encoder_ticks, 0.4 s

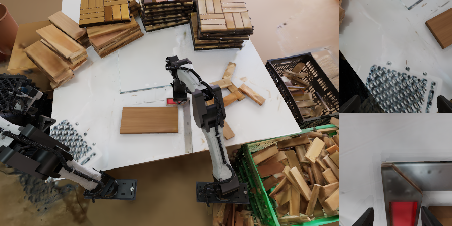R joints 22 142 121 -69 -1 109, 445 -49 26, 1 1 -100, -100 -5 -1, 56. L joints 64 100 99 -90 36 91, 225 464 236, 52 -27 -81, -46 -89 1, 94. Camera -92 -32 871, 47 3 -88, 3 -100 -2
2294,3658,3428,1262,2041,3291,56,2772,3190,3176,1025,2458,3087,94

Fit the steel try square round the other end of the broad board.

2250,3666,3483,1199,2042,3013,56,2772,3190,3176,1025,2458,3087,94
